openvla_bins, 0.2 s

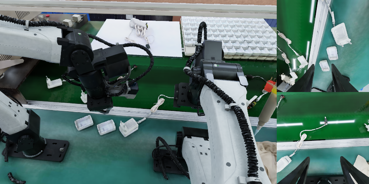R 168 30 567, 9 24 97, 99 10 -11, 74. L -108 44 582, 8 53 84, 16 83 -54, 41. Camera 554, -2 -69 -73

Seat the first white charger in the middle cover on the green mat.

128 128 128 128 128 128 201 116 123 135 133 95 81 113
